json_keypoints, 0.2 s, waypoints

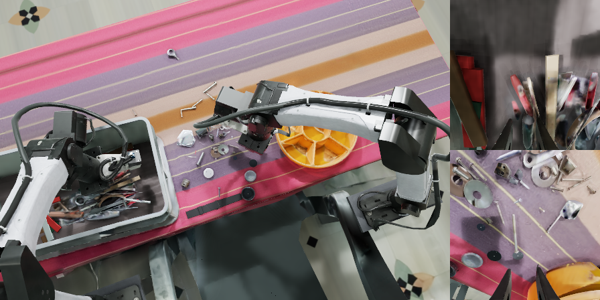R 262 -100 51, -1 -1 -100, 69 -72 0, 24. L 300 280 54, -3 -13 -99, -100 5 3, 23. Camera 56 60 908, 24 -9 -97, -34 -94 0
{"right": {"points": [262.9, -98.2, 170.9, 246.8, -83.7, 50.8, 277.3, -115.5, 51.0]}, "left": {"points": [303.5, 295.8, 172.9, 278.0, 280.7, 54.6, 321.1, 278.7, 53.4]}}

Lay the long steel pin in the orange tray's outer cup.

{"right": {"points": [263.0, -98.1, 170.9, 246.9, -84.0, 50.9, 277.1, -115.4, 51.0]}, "left": {"points": [303.6, 295.6, 174.9, 280.2, 280.8, 56.2, 322.8, 278.9, 55.7]}}
